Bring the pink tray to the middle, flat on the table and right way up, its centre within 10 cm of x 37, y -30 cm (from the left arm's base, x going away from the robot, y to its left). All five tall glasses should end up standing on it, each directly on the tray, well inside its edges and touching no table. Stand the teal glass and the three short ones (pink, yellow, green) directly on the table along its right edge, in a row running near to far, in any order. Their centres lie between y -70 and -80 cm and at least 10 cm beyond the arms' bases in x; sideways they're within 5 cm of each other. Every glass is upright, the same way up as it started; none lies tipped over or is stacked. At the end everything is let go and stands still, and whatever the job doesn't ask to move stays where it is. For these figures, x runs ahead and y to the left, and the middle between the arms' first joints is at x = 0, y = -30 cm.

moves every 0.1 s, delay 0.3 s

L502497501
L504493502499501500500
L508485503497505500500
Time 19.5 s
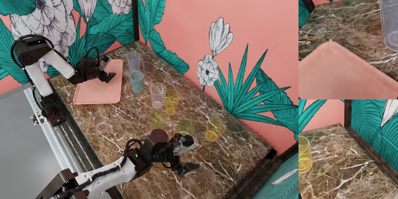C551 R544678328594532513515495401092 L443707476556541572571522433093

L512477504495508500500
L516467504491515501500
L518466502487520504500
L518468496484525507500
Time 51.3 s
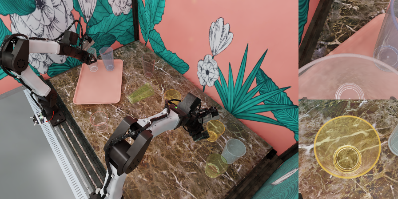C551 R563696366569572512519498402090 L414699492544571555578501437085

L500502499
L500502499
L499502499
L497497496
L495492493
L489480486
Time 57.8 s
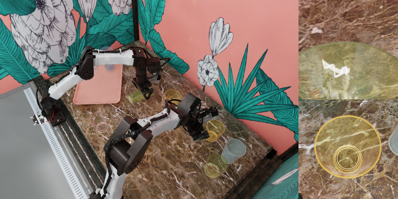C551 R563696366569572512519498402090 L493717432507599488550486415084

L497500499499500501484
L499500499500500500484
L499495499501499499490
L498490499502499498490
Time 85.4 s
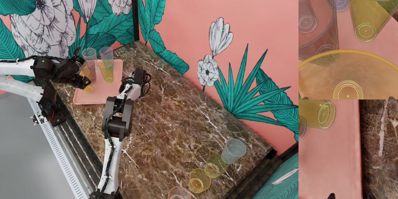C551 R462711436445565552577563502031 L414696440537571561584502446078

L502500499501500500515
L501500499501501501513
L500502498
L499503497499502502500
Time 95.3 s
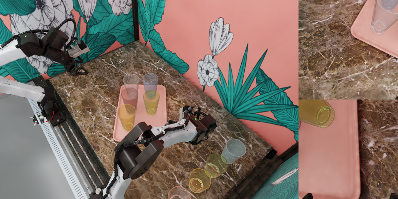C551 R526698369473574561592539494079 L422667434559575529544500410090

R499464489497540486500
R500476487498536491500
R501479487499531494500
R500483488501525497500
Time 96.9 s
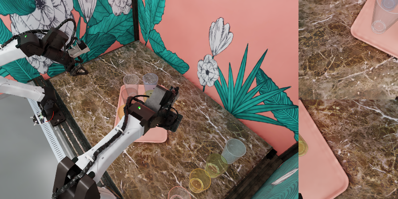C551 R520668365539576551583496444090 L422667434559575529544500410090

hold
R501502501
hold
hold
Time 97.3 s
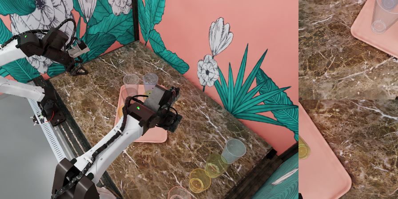C551 R520667365539576552580499441090 L422667434559575529544500410090

hold
hold
hold
hold
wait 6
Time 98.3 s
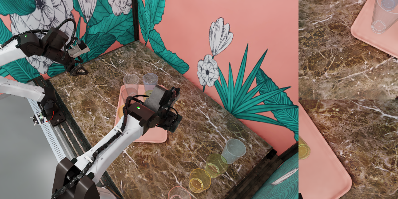C551 R520668365539576551580499440090 L422667434559575529544500410090

hold
hold
hold
hold
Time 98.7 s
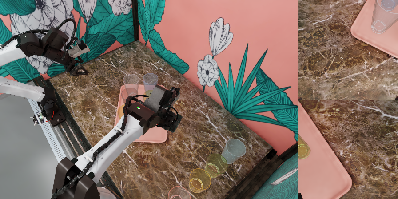C551 R520668365539576552581499441090 L422667434559575529544500410090

hold
hold
hold
hold
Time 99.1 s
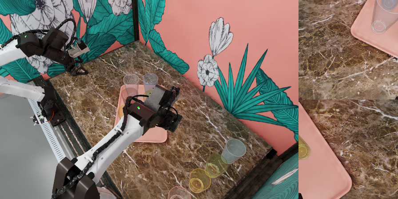C551 R520667365539576552581499441090 L422667434559575529544500410090

hold
hold
hold
hold
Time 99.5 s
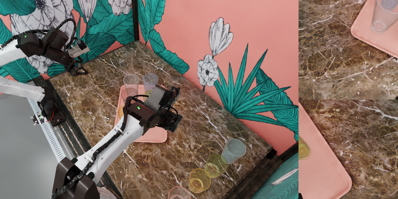C551 R520667365539576552581499441090 L422667434559575529544500410091

done
